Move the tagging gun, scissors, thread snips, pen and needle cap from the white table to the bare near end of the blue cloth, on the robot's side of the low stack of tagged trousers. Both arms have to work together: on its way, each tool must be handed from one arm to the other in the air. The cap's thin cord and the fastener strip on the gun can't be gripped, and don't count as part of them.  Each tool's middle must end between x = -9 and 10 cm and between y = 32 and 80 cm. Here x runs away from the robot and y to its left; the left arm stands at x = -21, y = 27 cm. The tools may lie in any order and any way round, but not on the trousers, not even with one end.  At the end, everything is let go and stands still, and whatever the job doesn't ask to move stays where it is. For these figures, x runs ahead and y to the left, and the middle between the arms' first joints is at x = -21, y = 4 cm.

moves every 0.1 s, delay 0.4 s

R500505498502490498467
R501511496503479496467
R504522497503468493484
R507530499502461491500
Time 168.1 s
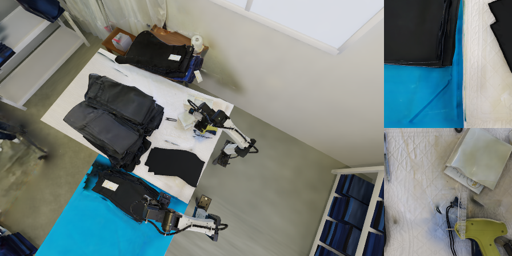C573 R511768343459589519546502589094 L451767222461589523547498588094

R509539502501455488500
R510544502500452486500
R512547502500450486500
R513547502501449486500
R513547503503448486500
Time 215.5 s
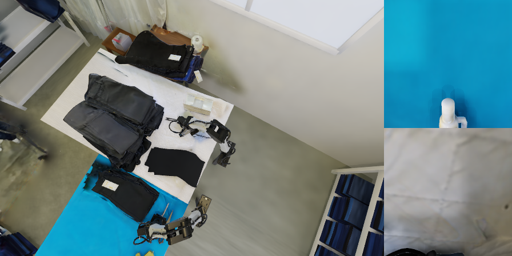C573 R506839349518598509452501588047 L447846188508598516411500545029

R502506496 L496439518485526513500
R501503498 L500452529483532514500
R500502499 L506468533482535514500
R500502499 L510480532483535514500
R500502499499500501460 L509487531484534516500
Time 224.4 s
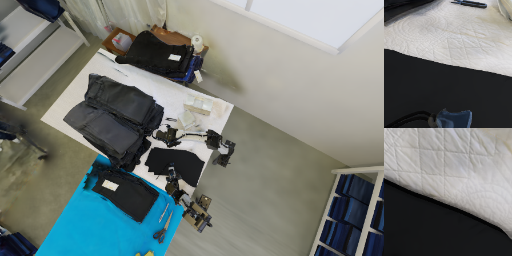C573 R468812318494600503592504540035 L464819273477534591597500525013

R472476572526452535500 L470513411493458490490
R474479567523453534500 L470512410494457490490
R480483560518460530500 L471511409496457489490
R485484554515467527500 L470506410497456490490
R485484543512475523500 L467501409498456491490
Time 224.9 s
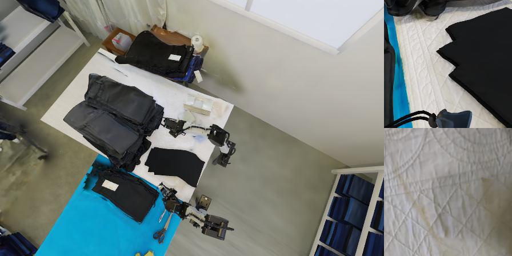C573 R468821345472594517558502582035 L448819239434542562569501572013

R488492532509481517500 L467500409499455491490
R489497517506487512500 L470501408500455490490
R488495509505491510500 L472502408501454490490
R487489505505493509500 L470499410502456493490
R489489506505495509500 L469497411502457495490
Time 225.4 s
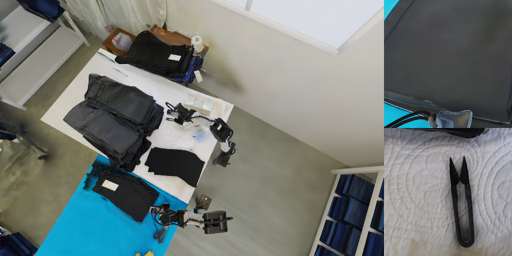C573 R468821368445582513526502596035 L436823204417554516519500598013

R490490507505496508500 L470505423502464499490
R491490508505497508500 L472512434501470501490
R493492507504498507500 L483526456500480501490
R496494506503499505500 L487530469499486502490
R498497504502500503500 L494527481499491502490
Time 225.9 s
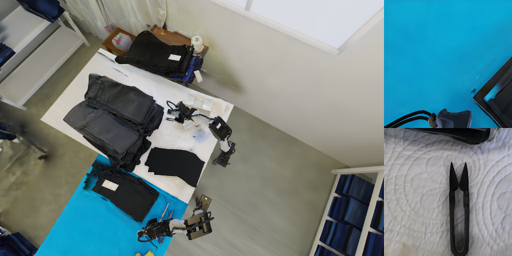C573 R467822369441580509518502598035 L421825170426563475466499594013

R499498502 L497524487499494501490
L497509489498495502490
L498500490498496503490
L501499491499496501490
L502499492499497500490
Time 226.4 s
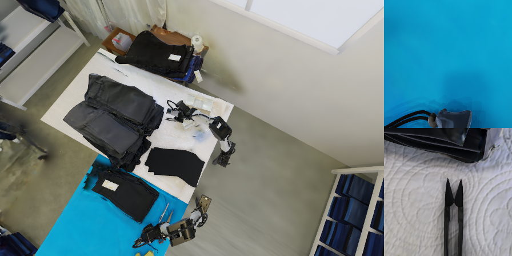C573 R465820371436576510516500599035 L418842159437569463449499586013

L502500492499497500490
L502499492499497500490
L502499493499497500490
L501499496
L500500498
hold
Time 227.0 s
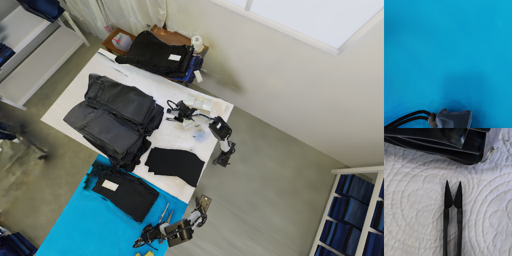C573 R464820371436576511516500599035 L417843158436567462448499585013

hold
hold
hold
R500511501499502494500 L499499500500500500518
R499524503498503489500 L499499500500500500518
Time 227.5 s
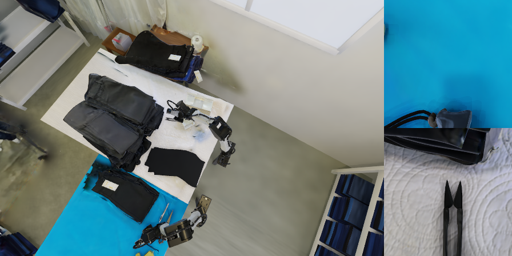C573 R464820371436576511516500599035 L417843156437567460446500584013

R487536507498503488500 L499499500500500500514
R474545513499502488500
R475543509500501491500
R482536503500501493500
R492528501500502495500
R492524503501502496500
R492517504501502498500
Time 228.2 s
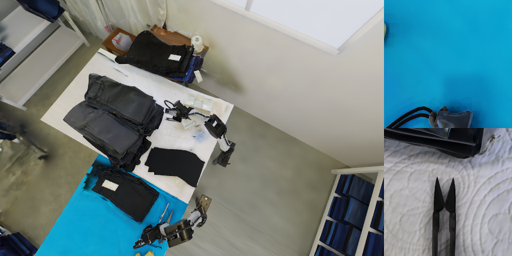C573 R461829374442581510517500599035 L417843156438567460445500584029

R493515503501502498500
R495513502500502497500
R496513501500502497500
R496513501500502497500 L506499503501500497500
R496513501500502497500 L511497505502500494500
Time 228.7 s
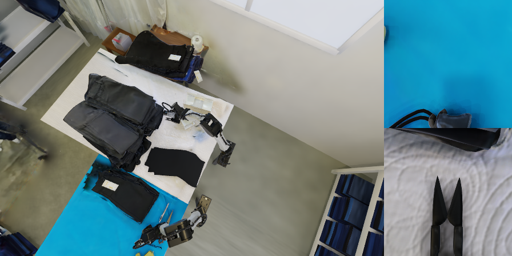C573 R459837373445583509516500599035 L417843156437567460445499584029

R498512501500502497500 L518485508503500492500
R501509500499502497500 L521471509503499492500
R503507499499502497495 L522452514503498494506
R503507499499501497495 L525446520505497492506
R503506498498501498466 L531455533508496488500
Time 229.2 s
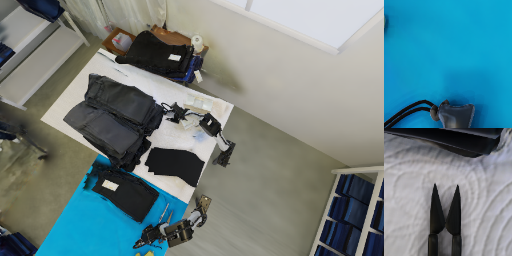C573 R457838374445583510516499599035 L419845157441570461445501584029

R503505497498500498468 L536466545510496484500
R502503497499500498486 L542482558513496479500
R502503497499499498486 L548492563515496475500
R502503497499499499486 L549494566516495474500
R502503497 L550493567516495473500
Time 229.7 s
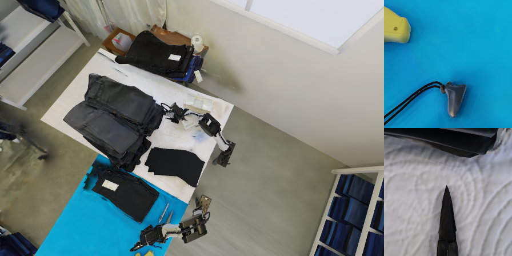C573 R457839374446583511518499598014 L424825162445574462442500582035

R507497493497499496490 L550490567517495474500
R512490489495499494490 L551490568517495473500
R510466486497496496490 L552494569518495472500
R507444482499493499490 L553498570519495470500
R508433461503486503490 L554499571519496468500
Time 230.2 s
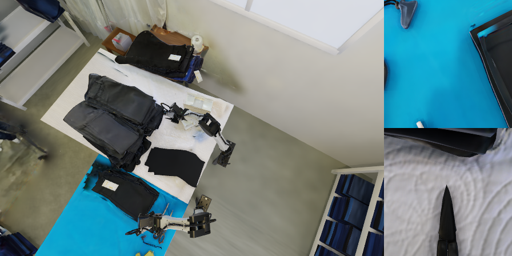C573 R457839374446584511518499598014 L433818187464590476442499581035

R508424444506479509490 L553496570519496468500
R511431426507474512490 L553493571519496469500
R516447416505472511490 L553491570518496469500
R519464413502471509490 L554490569518496468500
R521472413501471509490 L553489569518497468500
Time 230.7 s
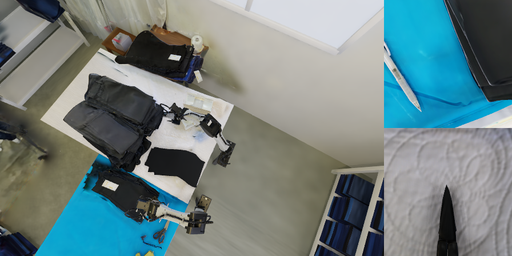C573 R462835366455589503514504599014 L442813214487599495440496580035

R520471414500472510490 L553488569518497467500
R519468414500472511490 L552486569518497467500
R517467414500473512490 L550485565517498469500
R518469414499473512490 L548485561516498470500
R518473421498475511490 L544486550512499473500
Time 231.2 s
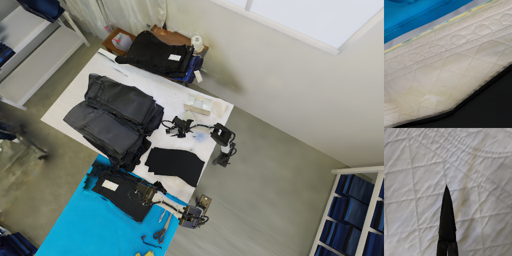C573 R472827333457590489482503598014 L452810242513598517439494579035

R516474429497477510490 L539488542510499476500
R511475447497483510490 L534490530506500479500
R508477459496486510490 L531492522504500482500
R504478477496492510490 L526493512502500485500
R500478488496496510490 L523494505501500487500
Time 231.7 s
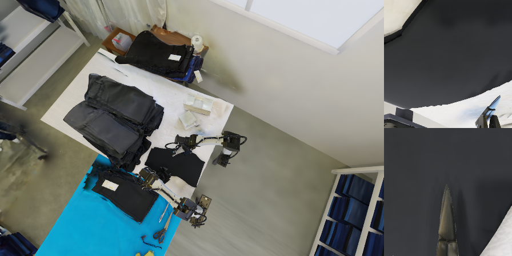C573 R481823298462589475450502586014 L462808267535587536438493578035

R498478494496498510490 L520494501500500489500
R497477494496498510490 L519495500500500489500
R497477494496498510490 L518495500500501490500
R497478494496498510490 L518495499500501490500
R496479494496498509490 L517496498499501491500
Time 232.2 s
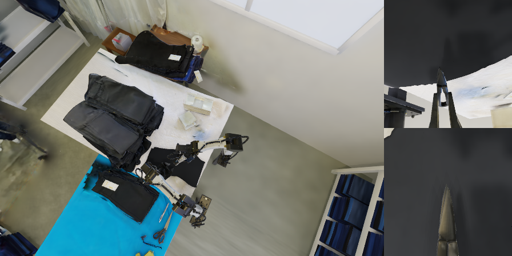C573 R485823287465589471439502579014 L465807274542581540438494578035

R495484495497498507490 L513497498499501493500
R494490497498499505490 L509499498499501496500
R495495498499499504490 L505500498
R496497500 L502501499
R498498500
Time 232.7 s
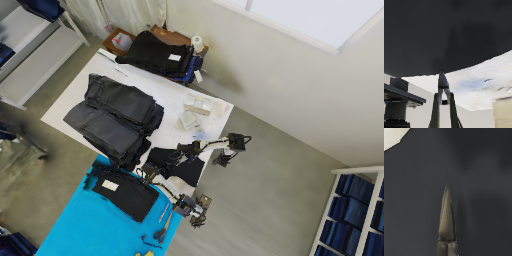C573 R485819286462587468438501578014 L468806275547578541437497578035

hold
hold
hold
hold
L498510508502498502494
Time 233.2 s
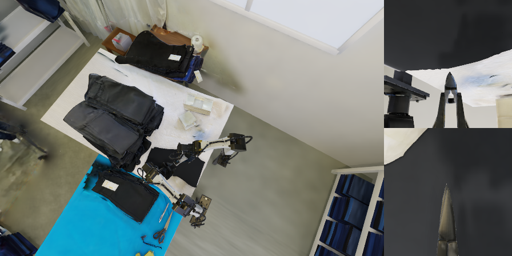C573 R484817285459585467437500578014 L470805275549577540437499578035

L496519518504497505494
L507531523503497504500
L516536526503498503500
L519530521502499502500
L516520517503499502500
L504508513504498503500
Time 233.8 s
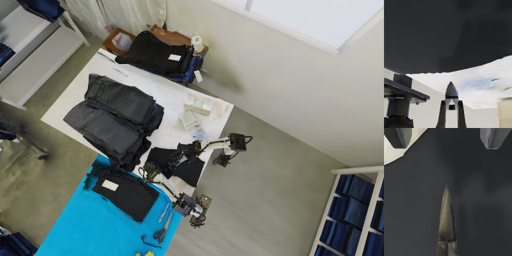C573 R484817285458585467437500578014 L472809276550577539438500578030

L498501509504497503500
L494496508504497503500
L494496506504498503500
L495496506504498503500
L495496506504498503500
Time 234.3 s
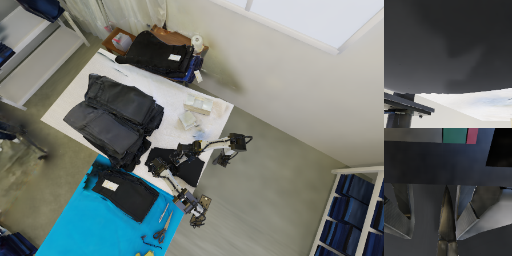C573 R484818285459585466437500578014 L481821280552577536439504579030

L496496504504499503500
L497495503503499502500
L498494502
L499494501
L499496500501500501470
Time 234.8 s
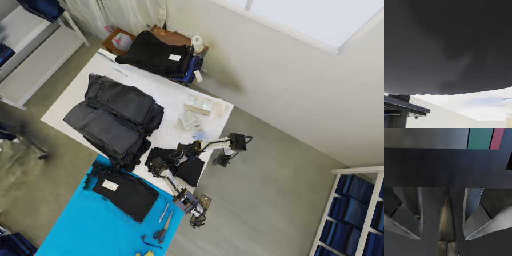C573 R484818285459585466437500578014 L480821281551577538438502579030

L500498499500500501470
L500500499500500500489
L500500499500500500489
L500500499500500500490
hold
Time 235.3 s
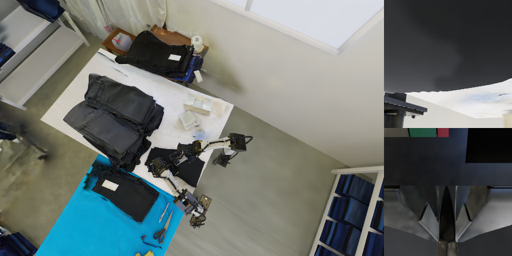C573 R484817285458585467437500578014 L480820282549577540438500578011

hold
hold
hold
R499499500500500500528
R500499500500500499528
R499499500500500500522
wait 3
R513491504500500495500
R527482507501499490500
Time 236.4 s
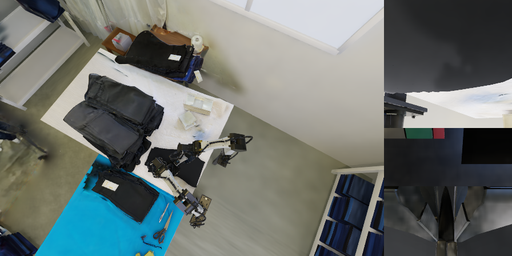C573 R484817285458585467437500578041 L480820282549577540438500578011

R529471527504509488500 L495502490499500502490
R527466548507520487500 L491503480498500503490
R524476568509530483500 L483505461496498505490
R525487577509536478500 L475507445494496507490
R524497573507535477500 L469509429491494508490
R520503566504532477500 L467509421490494508490
R516509549502524480500 L467510416489494507490
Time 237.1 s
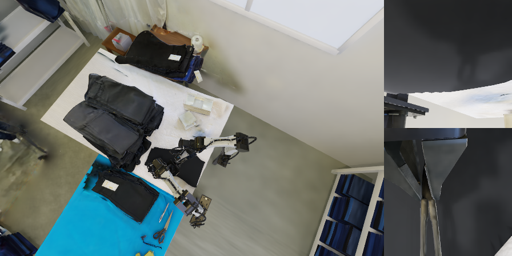C573 R487806294459587474445499584041 L479820279549577540437499578011

R512509536500519484500 L469511415488494506490
R511510519500512488500 L471511415487494505490
R510510510499507490500 L472510415487495505490
R509511505499505491500 L472509415487495504490
R508511504499504492500 L472508415487494503490
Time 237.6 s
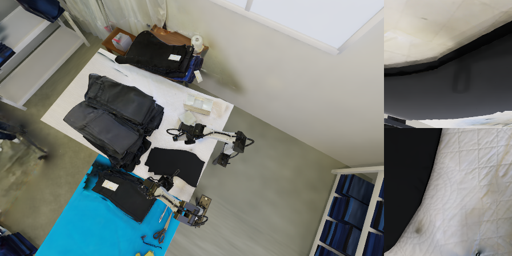C573 R489799320466594495480498598041 L464821253534584542426496567011

R507511504499504493500 L468510419488494503490
R507511504499504493500 L462513423490494504490
R506509503499504494500 L468528435493495501490
R504506502500502496500 L473540446496496499490
R503502501 L482548464499499497490
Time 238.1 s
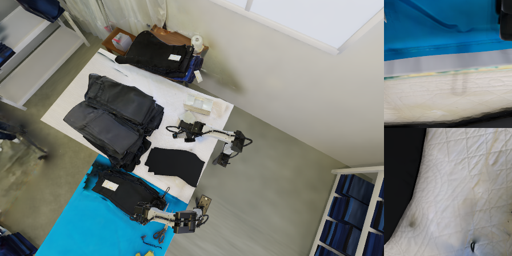C573 R490799323469595497485499599041 L450823221519591538416495553011

L485551475501501497490
L491545485501502496490
L496539490501501495490
L498527493501501497490
L499518494
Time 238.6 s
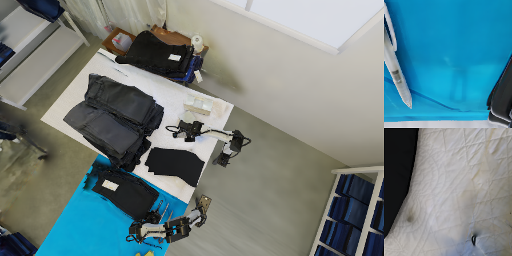C573 R492801324474596497488500599041 L440833200514592537410496544011

L499513495
L501512496
L502512497500501497490
L502512497500500497490
L502511497500500497490
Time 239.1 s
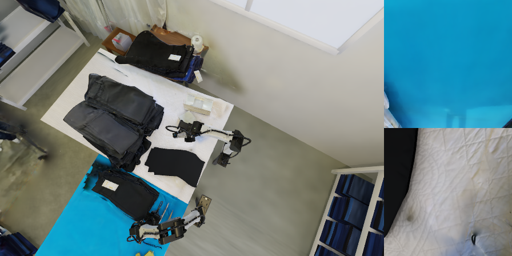C573 R492801324474597497488500599041 L439841198516591538410497544011

L501507497
L500503498499500499518
L500502498499501499518
L500502498499501499514
L499500498
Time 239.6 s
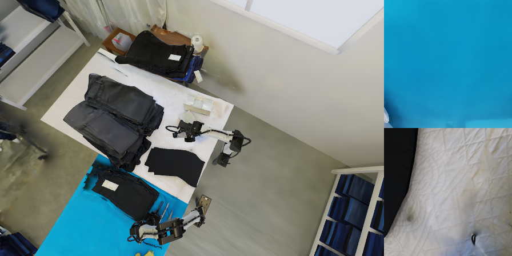C573 R492801324474597497488500599041 L439844198518590539410499544011

L498498498
L498498498
hold
hold
L508488502500500497500
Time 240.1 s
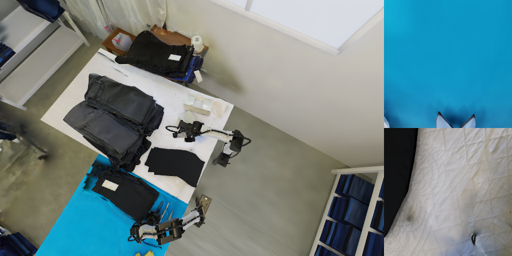C573 R492801324474597497488500599041 L439845197519590539410499545028

L514477503501500494500
L515459499498500493500
L513443494495500495500
L499431474483501505500
L489424457473501513500
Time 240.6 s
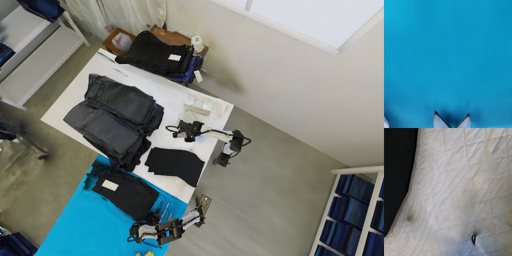C573 R492801324474597497488500599041 L439844197519590538411500545028

L483425443464500518500
L482429434460499519500
L483433432459498519500
L482435431458497520500
L483439439463497520500
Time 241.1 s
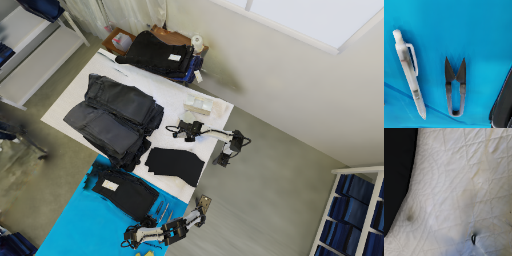C573 R492801324474597497488500599041 L435825190514596523412501547028

L481442446467498521500
L483451459475499519500
L486459469481499516500
L489468480487499513500
L490473486490499512500
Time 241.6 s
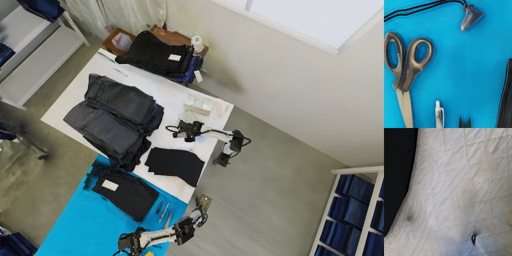C573 R492801324474597497488500599041 L429805168494598479411504546028

L491476490492499511500
L492476491494499511500
L493477493494499510500
L493477493495499510500
L493480494495499509500
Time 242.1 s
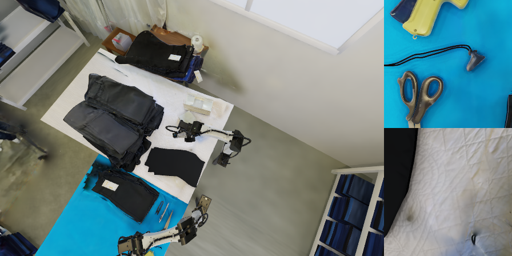C573 R492801324474597497488500599041 L427799161487593465411505546028

L494487496497499507500
L496495497498499503500
L497500499
hold
L499502500
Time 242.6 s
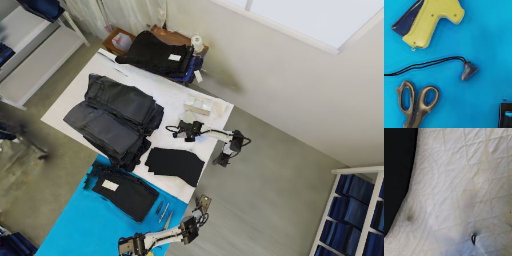C573 R492801324474597497488500599041 L426794159481590461411501546028

L499502500
L500503501
L500503501
L500504501
L500504501
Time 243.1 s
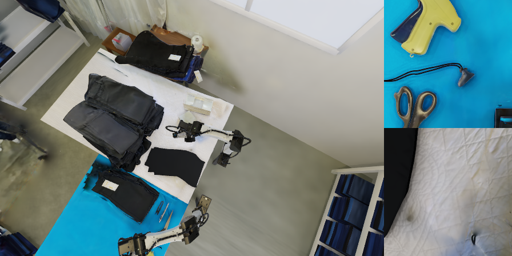C573 R492801324474597497488500599041 L425792159479589459411500545028

L500504501
L500504501
L500504501
L500504501
L500504501
L500503501
L500503501
L501502501
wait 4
